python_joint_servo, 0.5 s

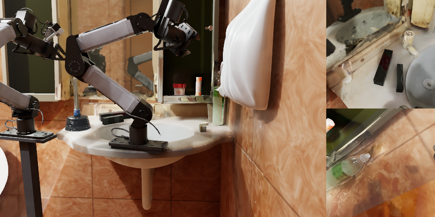R joints -76 37 56 -40 -51 -72, 179 -381 353, 90 -37 -22, -5 -60 80, 56. L joints 7 27 56 -60 35 20, 166 157 303, 77 -48 -43, -53 -85 -1, 59. Camera -885 -560 331, 95 26 -20, 26 -96 0
right.servo_j([-1.319, 0.639, 0.974, -0.693, -0.894, -1.254])
right.gripper.move(0.056)
left.servo_j([0.131, 0.474, 0.984, -1.048, 0.620, 0.353])
left.gripper.move(0.059)

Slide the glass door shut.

right.servo_j([-1.430, 0.995, 1.235, -0.560, -1.253, -1.846])
right.gripper.move(0.052)
left.gripper.move(0.060)
